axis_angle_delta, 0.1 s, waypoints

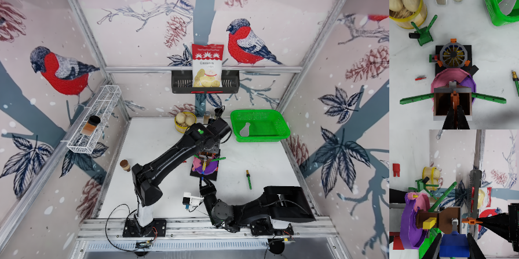R 173 30 193, 95 30 2, -3 3 100, 30. L 303 -1 269, 49 -11 -86, -23 -97 0, 3. Camera -127 74 901, 65 -1 -76, -1 -100 1

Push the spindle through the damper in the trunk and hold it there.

right position: -0.5 0.2 0.2; rotation: 0.80 0.43 -0.42 1.7; gripper: 0.0
left position: -0.4 0.5 0.4; rotation: -0.30 0.30 0.90 0.4; gripper: 0.0
